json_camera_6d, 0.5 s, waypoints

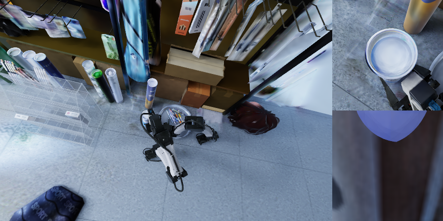R -154 85 1155, -88 -46 14, 48 -79 38, 64. L -105 74 943, -37 -28 89, 91 -29 29, 0. Camera 1193, 14 -40 -91
{"right": {"position": [-0.154, 0.085, 1.155], "rotation": [0.059, -0.401, -0.914, 0.478, -0.793, 0.379], "gripper": 0.064}, "left": {"position": [-0.105, 0.074, 0.943], "rotation": [-0.183, -0.915, -0.359, 0.912, -0.294, 0.286], "gripper": 0.000}}

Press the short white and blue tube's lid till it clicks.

{"right": {"position": [-0.154, 0.085, 1.155], "rotation": [0.059, -0.401, -0.914, 0.478, -0.793, 0.379], "gripper": 0.045}, "left": {"position": [-0.103, 0.075, 0.946], "rotation": [-0.181, -0.915, -0.360, 0.918, -0.289, 0.272], "gripper": 0.000}}
